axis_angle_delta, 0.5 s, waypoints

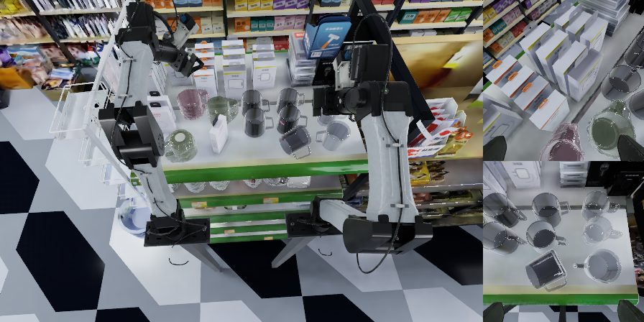R 259 -241 296, 64 1 -77, 1 -100 -1, 92. L 491 152 275, 54 -55 -64, -76 -64 -10, 91. Camera -188 23 827, 47 -2 -88, -6 -100 -1

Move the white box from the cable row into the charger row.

right rotation: 0.05 -0.64 0.77 0.1; gripper: 9.2
left position: 11.4 6.9 -2.2; rotation: -0.20 -0.03 0.98 39.1; gripper: 9.2
